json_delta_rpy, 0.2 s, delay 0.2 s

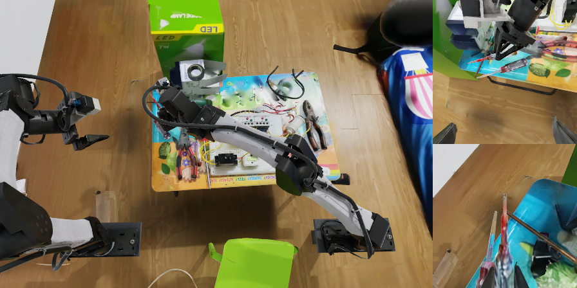R 391 206 48, 48 57 -67, 58 -78 -25, 16. L 306 352 174, 32 -68 -66, -94 -30 -14, 91. Camera -10 52 854, 34 -2 -94, -2 -100 1

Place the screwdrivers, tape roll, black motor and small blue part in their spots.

{"right": {"position": {"x": 0.0, "y": 0.0, "z": 2.2}, "rotation": {"roll": 0.3, "pitch": -0.1, "yaw": 0.0}, "grip": 0.00}, "left": {"grip": 1.00}}
